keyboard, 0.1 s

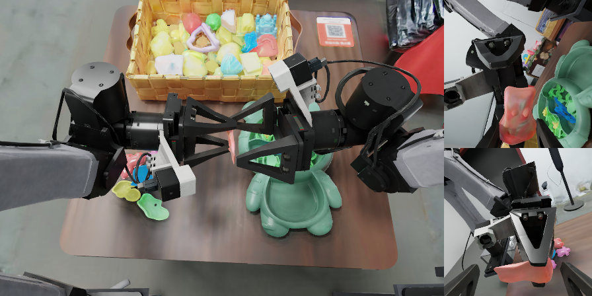R 25 405 196, -99 -1 -12, -11 49 86, 92. L 5 420 207, 100 8 -3, -8 93 -37, 39. Camera 573, 0 91 41, 100 0 0

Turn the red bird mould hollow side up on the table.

R> a1 L> x4
